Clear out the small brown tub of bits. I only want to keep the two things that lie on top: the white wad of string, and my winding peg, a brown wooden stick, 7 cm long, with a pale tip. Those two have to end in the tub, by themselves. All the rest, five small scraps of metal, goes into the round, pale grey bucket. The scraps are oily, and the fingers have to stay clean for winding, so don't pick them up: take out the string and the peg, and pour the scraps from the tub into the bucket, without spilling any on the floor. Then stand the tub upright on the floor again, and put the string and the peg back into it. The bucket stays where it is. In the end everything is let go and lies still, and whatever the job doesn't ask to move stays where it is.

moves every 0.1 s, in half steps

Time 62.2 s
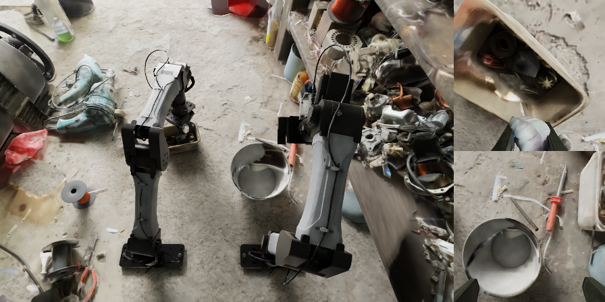C561 R550647343498588547600502500092 L461692381501600497555502584027

L496484502
hold
L500506502
L500506502
L500506502
L500506500
L500506500
L500506498
L500506498
L500506500
L500506498
L503506480496490498500
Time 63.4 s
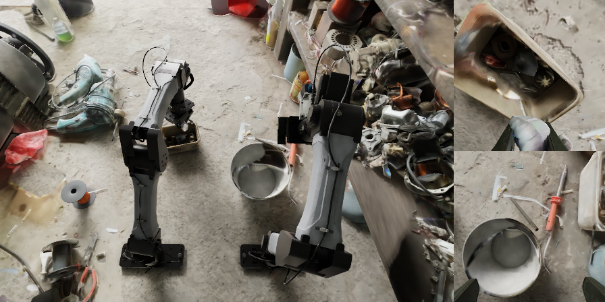C561 R550647343498588547600502500092 L461690381500600499554501584027

L505506460494480498500
L508502423490462499500
L513490399492446497500
L517486380494432496500
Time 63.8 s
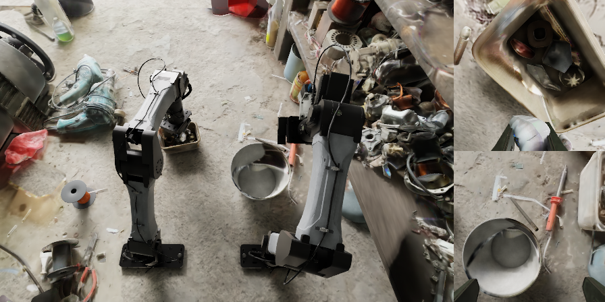C561 R550647343498588547600502500092 L459693372499600492543507590027

L527490372492426495500
L529522383491432493500
L529552402491438493500
L521586430490456495500
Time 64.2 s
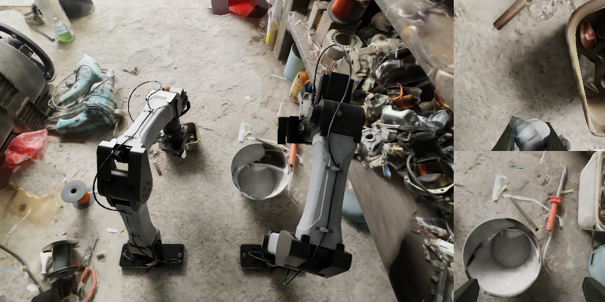C561 R550647343498588547600502500092 L461694354502600492513508599027

L519606452490470495500
L516602469492484495500
L514594471492490497500
L514576475490494497500
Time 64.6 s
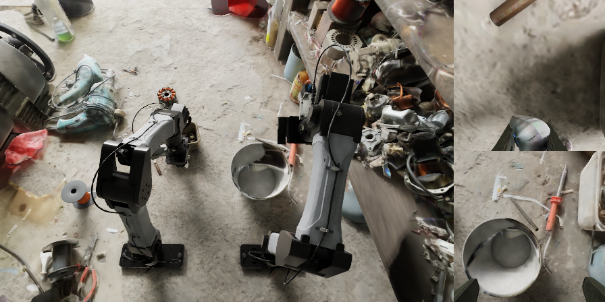C561 R550647343498588547600502500092 L461709351504600494502506600027

L514566475488496497500
L514546477488498497500
L514532477490498497500
L514524479490498497500
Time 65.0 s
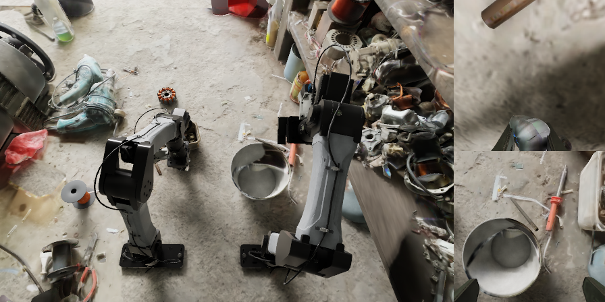C561 R550647343498588547600502500092 L461714350504600492501508600026

L514522479490498497500
L515516485490498497514
L517510489490498497512
L514506493494498496506
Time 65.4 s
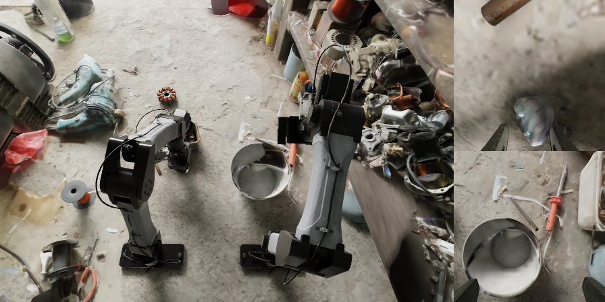C561 R550647343498588547600502500092 L462715350504599491501509600039

L512502495
L512502497
L512502497
L512502497
L512502497
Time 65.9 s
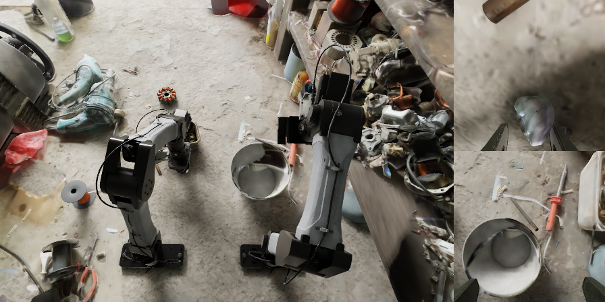C561 R550647343498588547600502500092 L462715349504599490501510600039

L510502497
L506500500
hold
hold
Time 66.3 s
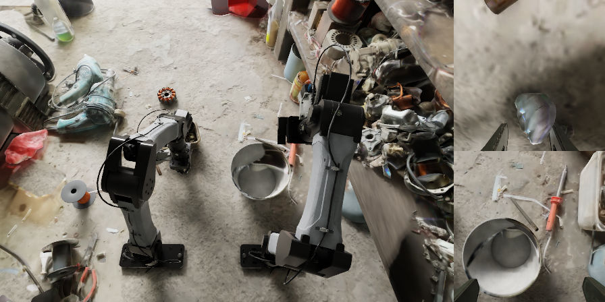C561 R550647343498588547600502500092 L463716349505599489500511599039

hold
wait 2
R504500500 L501492510
R506498498 L504482522
R514496495502504500500 L500452524
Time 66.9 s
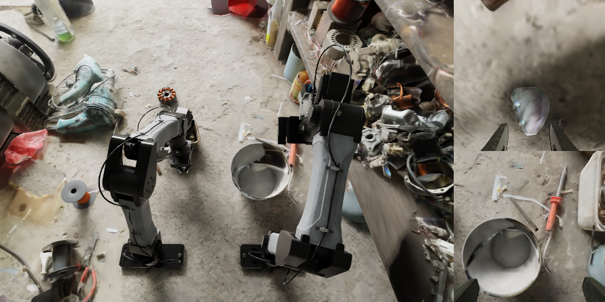C561 R550647343498588547600502500092 L463714350505599488500512599039

R523494490504506500500 L497426518
R531492486506508500500 L490400521506508502500
R535488483506506500500 L482382529514514503500
R539486479508506499500 L471406540523530506500
